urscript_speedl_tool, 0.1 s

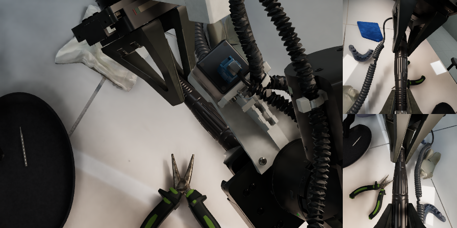R 66 644 232, -36 79 50, 74 -8 67, 22. L 12 651 292, 48 44 -76, -69 -35 -64, 15. Camera 753, 1 93 38, 100 -1 0

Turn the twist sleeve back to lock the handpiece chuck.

speedl(in_tool([0.002, 0.002, 0.003, 0.00, 0.00, 0.00]), a=5) # right
rq_move(255) # right
speedl(in_tool([0.000, 0.000, 0.000, 0.00, 0.00, 0.00]), a=5) # left
rq_move(255) # left
